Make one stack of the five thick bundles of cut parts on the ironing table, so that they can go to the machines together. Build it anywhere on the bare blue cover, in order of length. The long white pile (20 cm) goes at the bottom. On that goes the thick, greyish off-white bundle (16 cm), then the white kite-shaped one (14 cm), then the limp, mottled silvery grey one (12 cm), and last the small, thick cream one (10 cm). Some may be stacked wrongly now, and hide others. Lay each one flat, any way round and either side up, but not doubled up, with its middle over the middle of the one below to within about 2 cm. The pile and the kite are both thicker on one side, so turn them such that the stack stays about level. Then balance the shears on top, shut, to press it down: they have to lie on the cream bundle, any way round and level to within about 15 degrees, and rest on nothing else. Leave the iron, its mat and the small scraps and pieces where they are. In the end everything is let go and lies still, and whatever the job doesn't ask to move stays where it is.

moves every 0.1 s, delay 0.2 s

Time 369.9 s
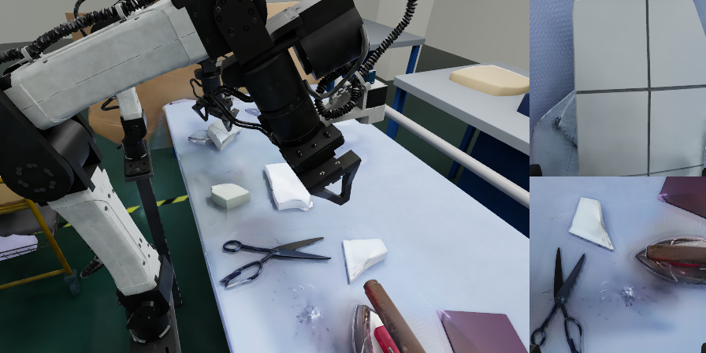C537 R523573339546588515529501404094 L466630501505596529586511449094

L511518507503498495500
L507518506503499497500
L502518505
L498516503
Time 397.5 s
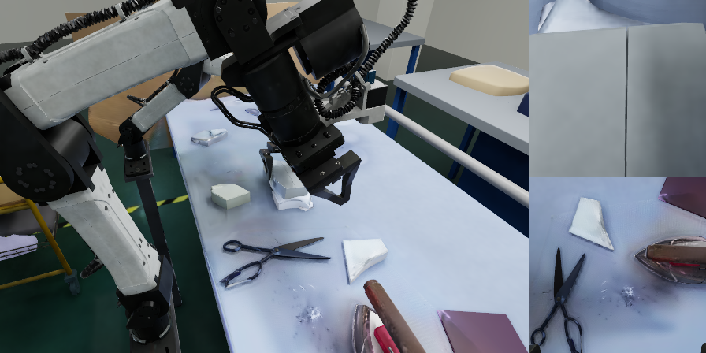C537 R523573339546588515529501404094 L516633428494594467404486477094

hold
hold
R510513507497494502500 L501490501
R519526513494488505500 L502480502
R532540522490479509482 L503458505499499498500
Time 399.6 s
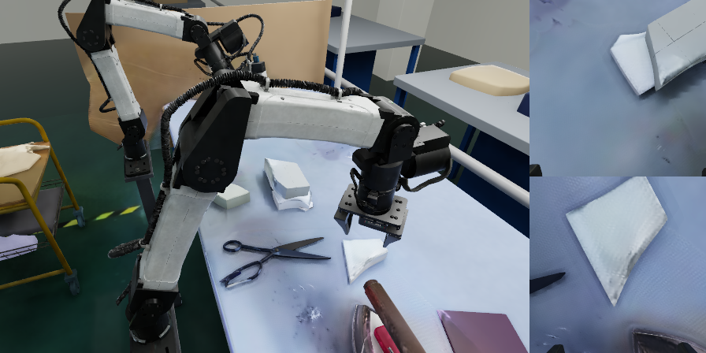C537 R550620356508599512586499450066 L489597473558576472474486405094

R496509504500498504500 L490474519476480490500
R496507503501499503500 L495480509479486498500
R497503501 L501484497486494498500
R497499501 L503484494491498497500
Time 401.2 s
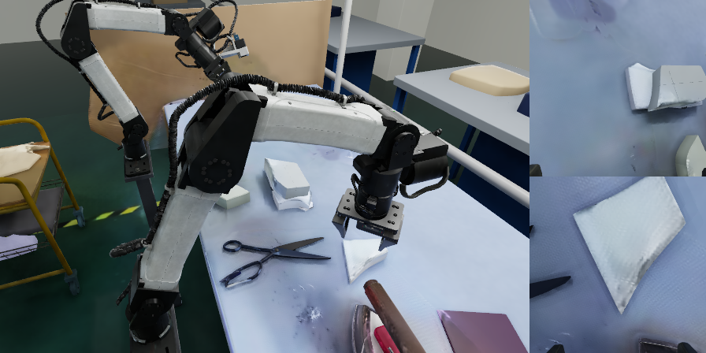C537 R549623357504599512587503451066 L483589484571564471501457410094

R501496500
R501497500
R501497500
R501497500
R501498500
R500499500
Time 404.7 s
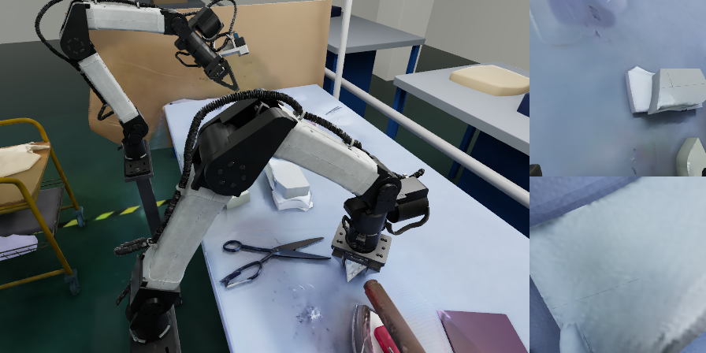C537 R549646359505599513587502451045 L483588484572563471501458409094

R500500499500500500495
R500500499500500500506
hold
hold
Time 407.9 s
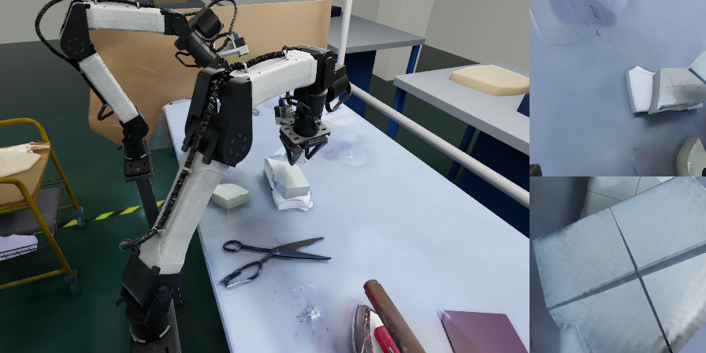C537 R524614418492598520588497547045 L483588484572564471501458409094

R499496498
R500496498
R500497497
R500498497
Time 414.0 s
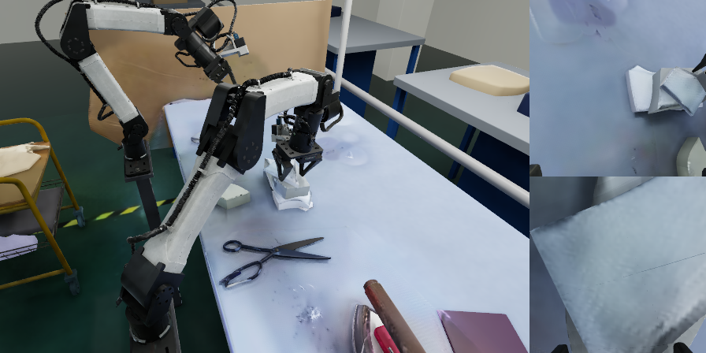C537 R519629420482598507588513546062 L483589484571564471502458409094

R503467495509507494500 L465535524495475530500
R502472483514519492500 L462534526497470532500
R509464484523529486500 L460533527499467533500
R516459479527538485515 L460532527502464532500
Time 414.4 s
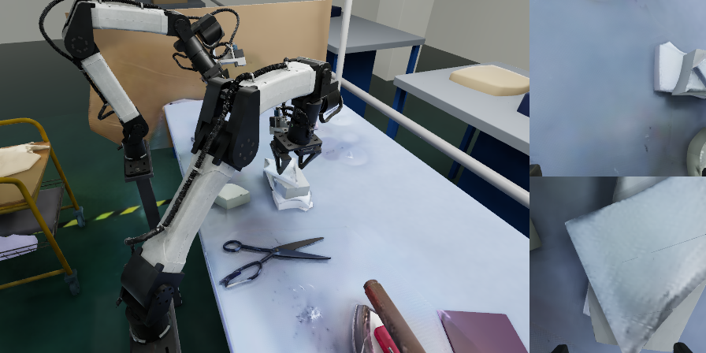C537 R516622417484598509590511543062 L475600490556580480530458414094

R527457482530543485515 L460531528504462532500
R529462481530544490518 L462530527507462530500
R525468478529543494510 L463530525508462529500
R522468475530542497512 L468525520509467524500
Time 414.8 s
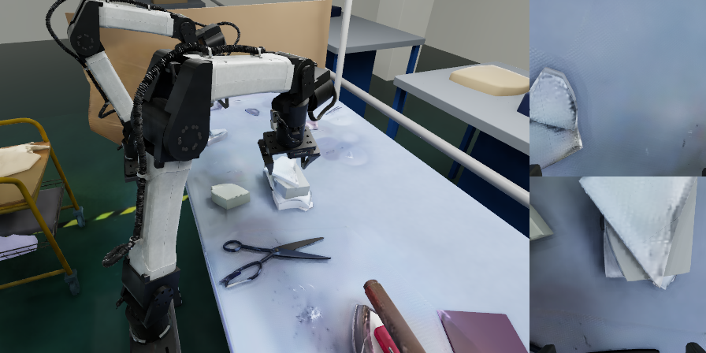C537 R516611403503596529600495507081 L466610498533594497567474431094

R520466473532540498507 L472521515509472520500
R520464471534539499505 L479512510507481514500
R519463469535537500500 L484506507505488509500
R518465469537534502500 L488502505504493506500
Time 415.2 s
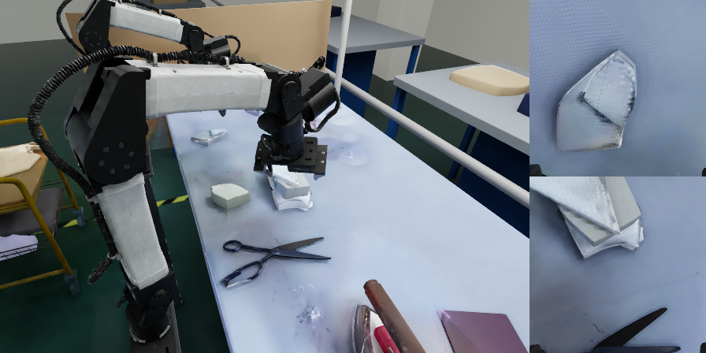C537 R519606388519588544593497464093 L460617503514599510586493450094

R517466469538532503500 L489501502503496505500
R515470471537529506500 L490501501502497505500
R514472474535527508500 L490501500501498505500
R512477486527520511500 L492501500501499504500
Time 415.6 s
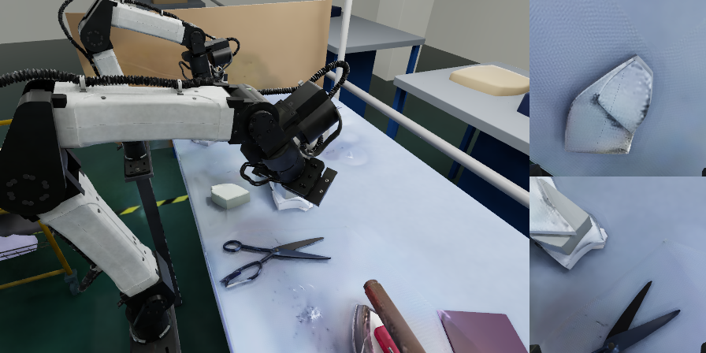C537 R521600372535575556572517433094 L459618504511599513589496455094

R509483494519514514500 L494501500
R507486503513507509500 L497501500
R507487504509504505500
R508487504507502500500
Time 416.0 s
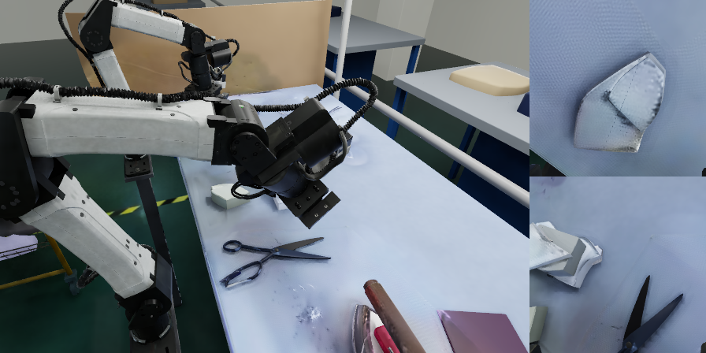C537 R521598367536570562554539425094 L457618504508599514590499456094

R509487504506501498500
R510486504505500497500
R510486503505500497500
R509488503504500497500
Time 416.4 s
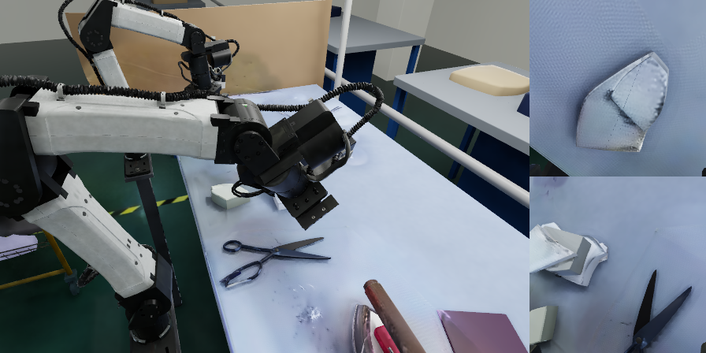C537 R521598367535570563551542425094 L457618504508599514590499456094

R507493502503500497500
R505496502502500497500
R505497501
R504498500
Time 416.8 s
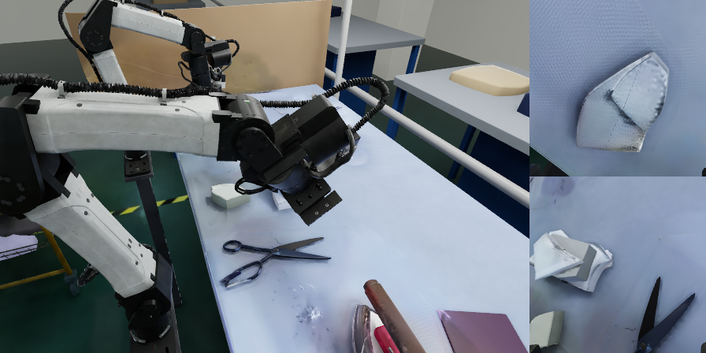C537 R522595368535567565552544427094 L457618504508599514590499456094

R503500500
hold
hold
R499502500
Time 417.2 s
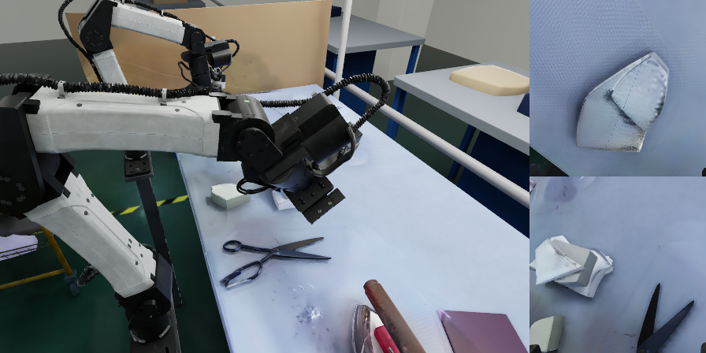C537 R523594368537566566553543427094 L457618504508599514590499456094

R499503499
R499503499
R499503499
R499503500
R499502500
R499503499
R499503499
R499502499
R499502500
R499502500
R499502500 L501517502500498499500
R499502499 L502533504
R499502500 L504543506500497499500
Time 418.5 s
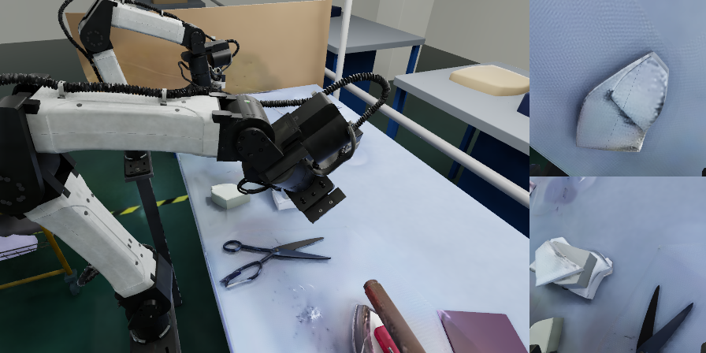C537 R524594368537565566553543427094 L457619504507599514590500456094

L510541508501497496500
L515531511503497493500
L515525511504497492500
L514519510503497492500
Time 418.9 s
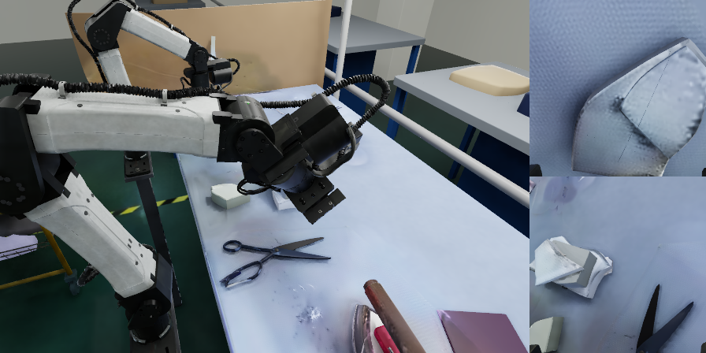C537 R523595368537566566553543427094 L454634503502599511590503456094

L512516509503497493500
L511512509502497494500
L510510508502497495500
L509508508502497495500
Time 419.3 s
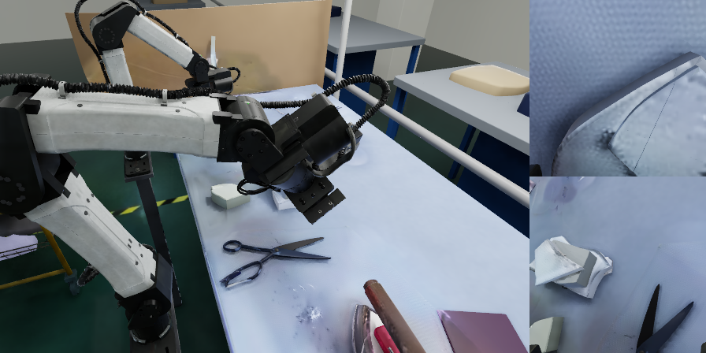C537 R523595368537566566553543427094 L456640503504599512590502456094

L507506506502498496500
L506504506501498496500
L506503506501497496500
L506503506501498496495
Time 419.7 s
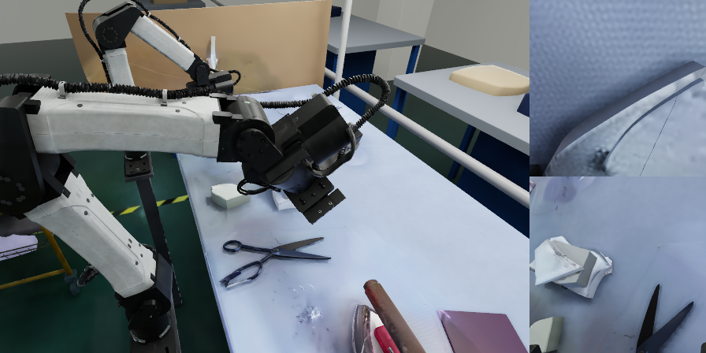C537 R523595368537566566553543427094 L456641504505599512590501456094

L505503505501498497495
L505503505501498497494
L503502505501498498494
L502502503501498499494
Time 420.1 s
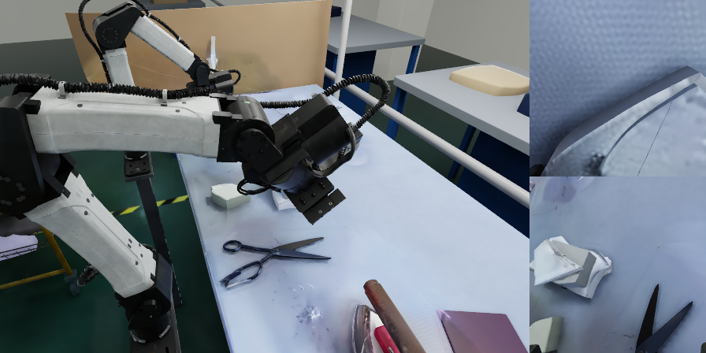C537 R524595368537566565552543427094 L457641504507599513590500456088

L500502502501498500494
L499502502501499500494
L498501502501499501494
L498501501501499501494
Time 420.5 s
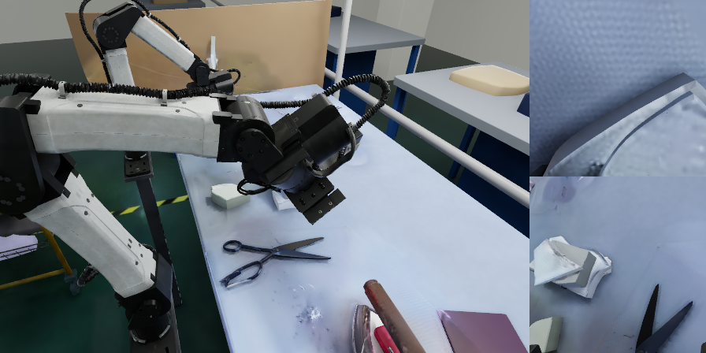C537 R524595368537566565552543427094 L458641505508599513590498457079

L498501501501499501494
L498501501500500501494
L497501500500500501495
L498501500500500501507
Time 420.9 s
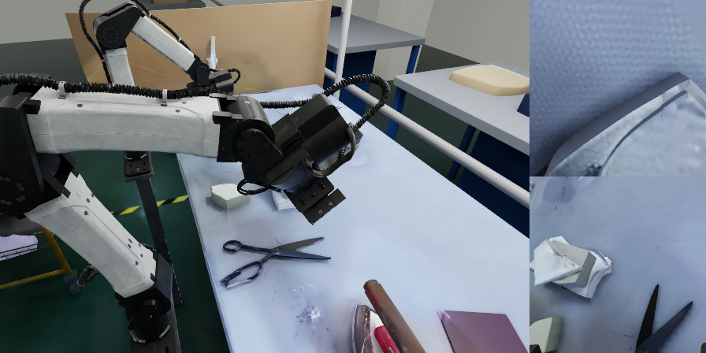C537 R524595368537566565552543427094 L458641505509599513591498458076

L498501500
L498501500
L498501500
L498501500
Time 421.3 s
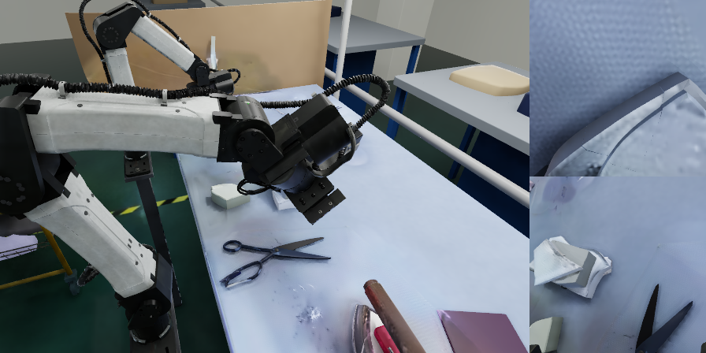C537 R524595368537566565552543427094 L458641505509599513591498458076

L498501500
L498501500
L498501500
L498501500
L498501500500500501519
L498501500500500501519
L496502500500500502511
L495502499
L495502499
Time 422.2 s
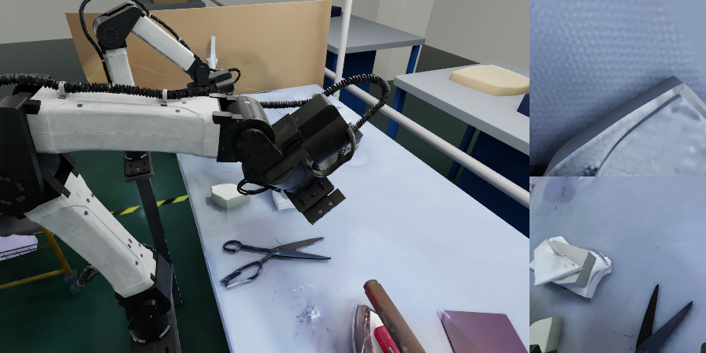C537 R524595368537566565552543427094 L459641505510599514591497458094

L495502499
L496499500500497502500
L497497501500493502500
L498497502500490502500
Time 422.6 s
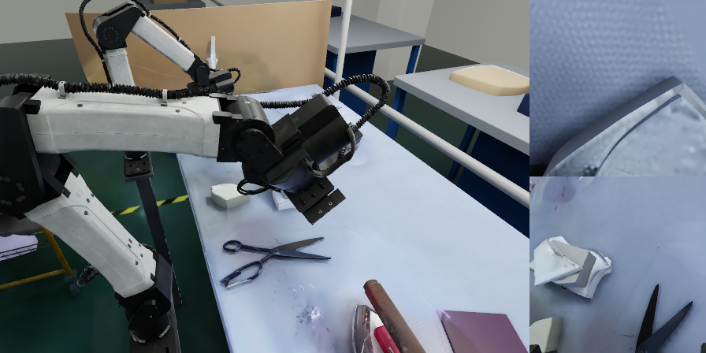C537 R524595368537566565552543427094 L459641505510599514591497458094

L500497503499489502500
L500499502499491502500
L499501500499494502500
L499501499499497502500
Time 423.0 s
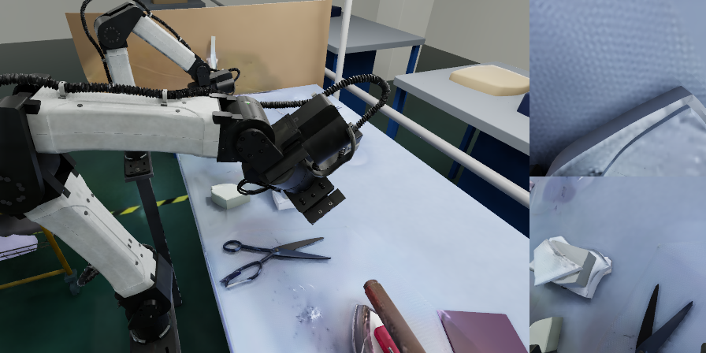C537 R524595368537566565552543427094 L459641506508598515594498466094

hold
L499501498
L499501498
L499501498499500502495
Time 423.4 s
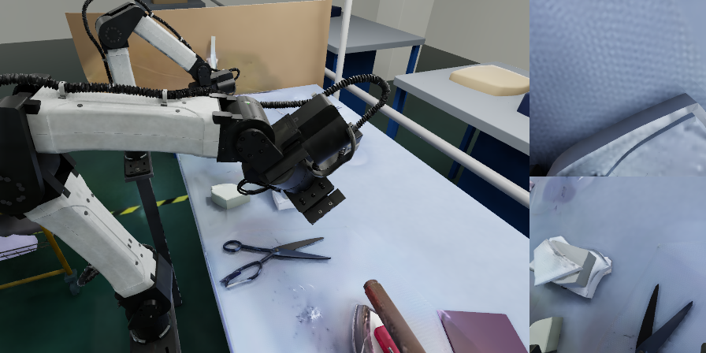C537 R524595368537566565552543427094 L459641507508598516595498469094

L499501498498500502495
L499501498498500501494
L499500497498500501494
L499500497498500501494
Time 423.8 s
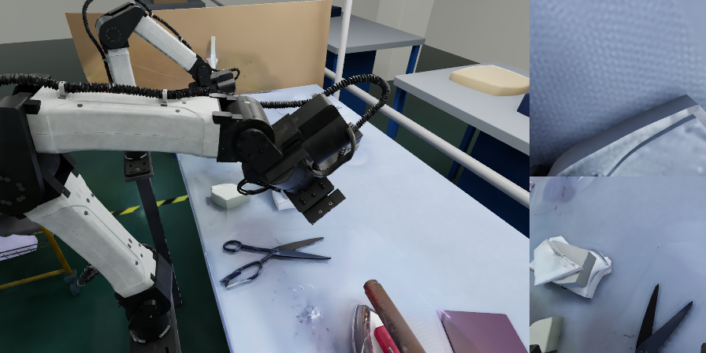C537 R524595368537566565552543427094 L459641507507598516595498469088

L499500497498501501494
L499500497498501502494
L499500496498501501494
L499500496498501501494
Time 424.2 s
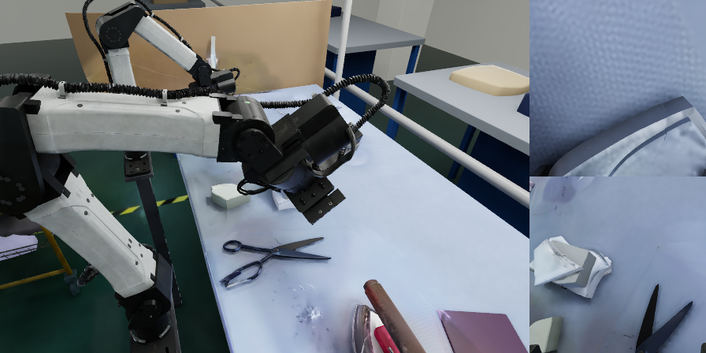C537 R524595368537566565552543427094 L459641507508598516595498469081

L499500496498501501495
L498500496498501502495
L499500496498501501507
L499500496
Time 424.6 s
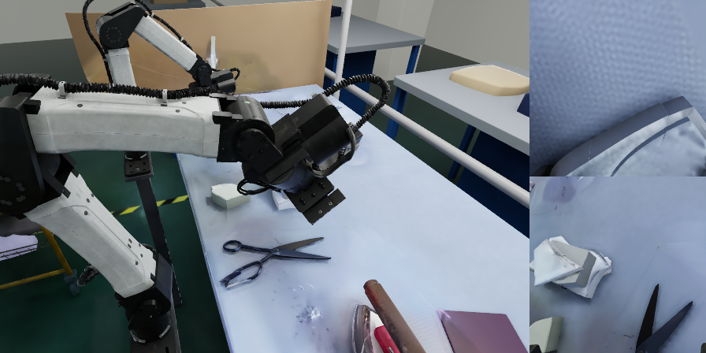C537 R524595368537566565552543427094 L459641507508598516595498469080

L499500496
L499500496
L498500496
L498500496
L499500496
L499500496
L499494496
L499488496
L498481496
L498474496
L500475497
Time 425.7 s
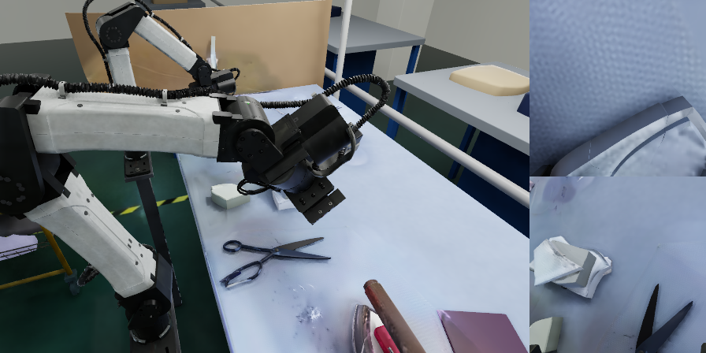C537 R524595368537566565552543427094 L458641507507598516595498469080

L502477498
L503480499
L504481499
L506481500501501497500
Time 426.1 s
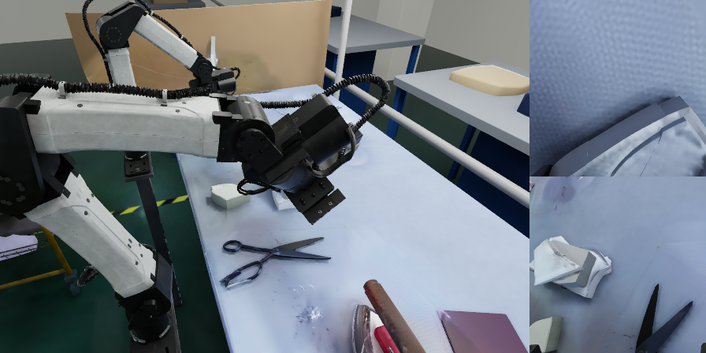C537 R524595368537566565552543427094 L457640506503599514595501469079

L506481500501501497500
L506483500501501497500
L503489499
L501496498
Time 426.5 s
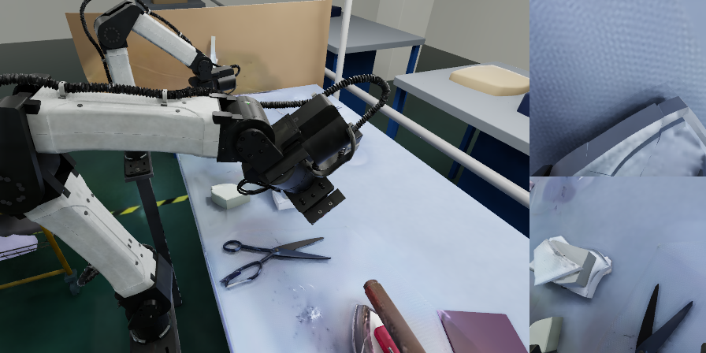C537 R523595368537566565552543427094 L458636507506599515595499469079

L500500498
hold
L502501500
L502500500
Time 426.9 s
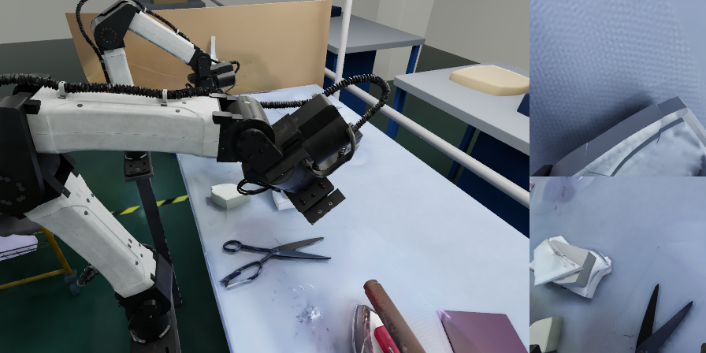C537 R523595368537566565552543427094 L458635507505599515595500469079

L502500501
hold
hold
hold
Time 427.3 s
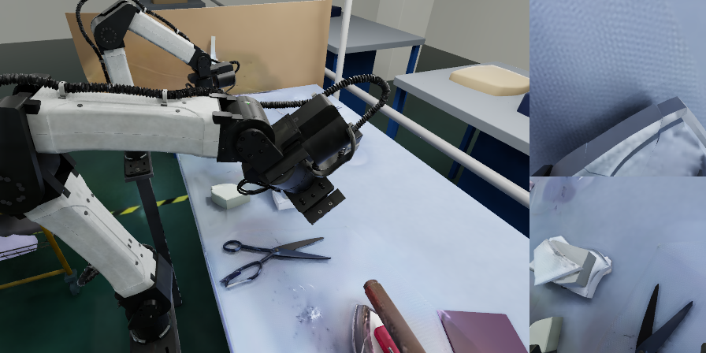C537 R523595368537566565552543427094 L458635507506599515595499469078

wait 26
L504501505
L509502511
L512504515
L513505518
L512506518
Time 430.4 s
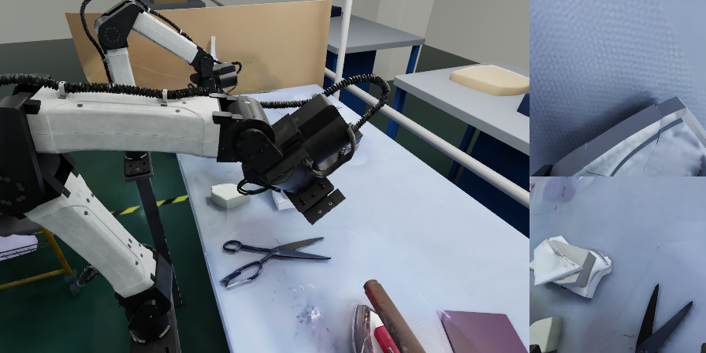C537 R523595368537566565552543427094 L460636508504599514595500468078

L513507517
L513508517
L514508517
L512507516
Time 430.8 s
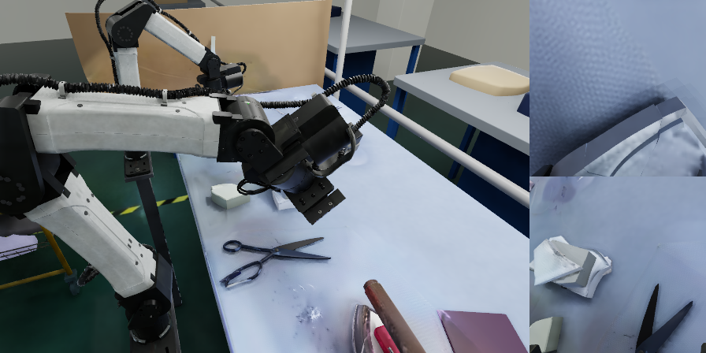C537 R523595368537566565552543427094 L464639513504599514595501468078

L510505514
L506502510500499498507
L503500506
L501500504
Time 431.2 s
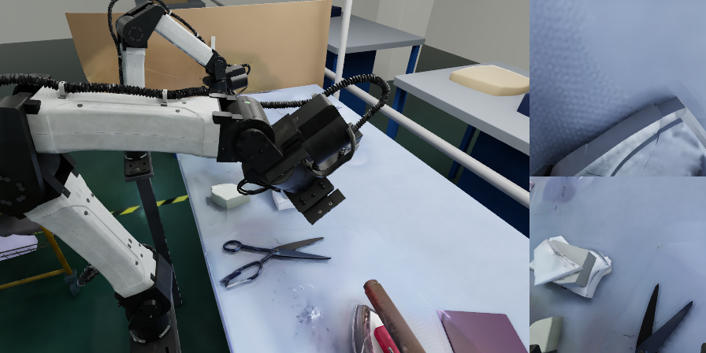C537 R523595368537566565552543427094 L467641517505599514595500468078

L501500503
L501500503500499499517
L500500503500499499517
L500500502500499500510
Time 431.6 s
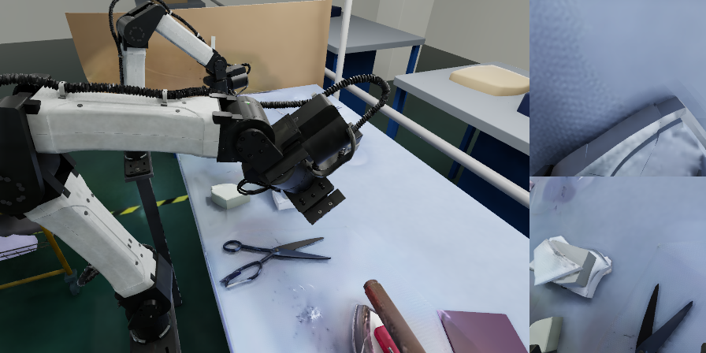C537 R523595368537566565552543427094 L468641517505599514595499468085

hold
hold
hold
hold
